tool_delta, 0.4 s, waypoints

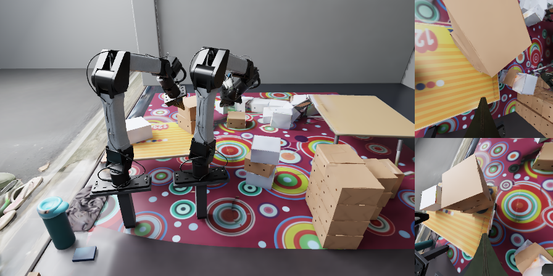R 64 457 1108, -49 73 47, 87 34 37, 0. L -112 457 1079, 36 86 35, 92 -38 1, 0. Camera 822, 0 50 87, 100 0 0

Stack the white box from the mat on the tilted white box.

R434638428487493520500 L469635583494493518500
